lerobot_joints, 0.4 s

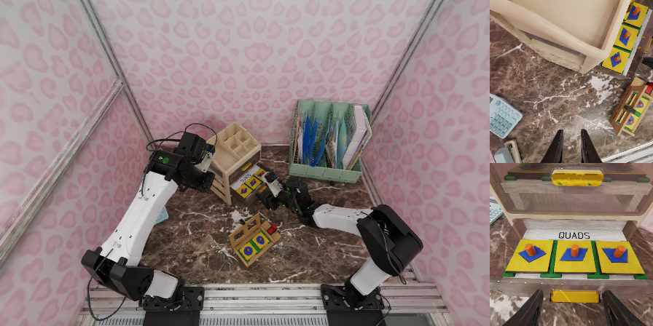R joints 35 96 45 25 -12 -6, 362 -16 134, 61 67 -42, 74 -67 1, 65. L joints -20 83 96 -78 0 2, 298 196 283, 40 -15 -91, -38 -93 -1, 19. Camera -117 55 887, 64 1 -77, 0 -100 -1
{"right_j1.pos": 34.8, "right_j2.pos": 95.8, "right_j3.pos": 44.8, "right_j4.pos": 25.3, "right_j5.pos": -11.7, "right_j6.pos": -6.3, "right_grip.pos": 68, "left_j1.pos": -19.9, "left_j2.pos": 83.3, "left_j3.pos": 96.2, "left_j4.pos": -77.7, "left_j5.pos": 0.0, "left_j6.pos": 2.3, "left_grip.pos": 20}

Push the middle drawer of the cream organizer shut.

{"right_j1.pos": 36.9, "right_j2.pos": 109.5, "right_j3.pos": 57.4, "right_j4.pos": 32.2, "right_j5.pos": -9.5, "right_j6.pos": -4.3, "right_grip.pos": 69, "left_j1.pos": -19.9, "left_j2.pos": 83.3, "left_j3.pos": 96.2, "left_j4.pos": -77.7, "left_j5.pos": 0.0, "left_j6.pos": 2.3, "left_grip.pos": 21}
